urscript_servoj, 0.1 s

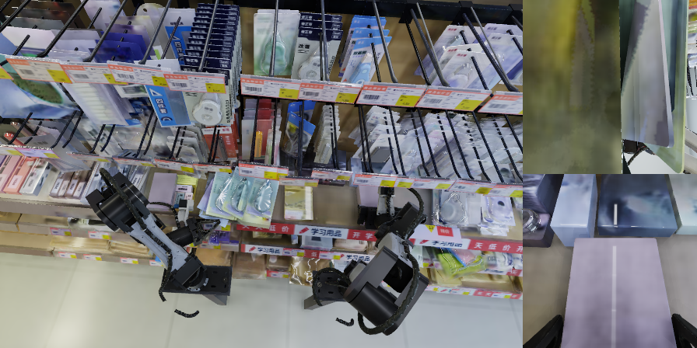R joints -39 65 14 2 -27 -29, 248 -332 34, 75 -1 -67, 0 -100 2, 93. L joints 50 118 26 -63 69 72, 167 185 42, 51 -85 -15, 0 -18 98, 2. Camera -126 40 924, 48 1 -88, 5 -100 1
servoj([-0.6757, 1.1264, 0.2484, 0.0314, -0.4742, -0.5040]) # right
rq_move(2) # right
servoj([0.8738, 2.0571, 0.4500, -1.0960, 1.2036, 1.2490]) # left
rq_move(250) # left

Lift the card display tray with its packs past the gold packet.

servoj([-0.6752, 1.1381, 0.2665, -0.0149, -0.4687, -0.4957]) # right
rq_move(0) # right
servoj([0.8657, 2.0237, 0.4065, -1.0753, 1.1911, 1.1202]) # left
rq_move(255) # left
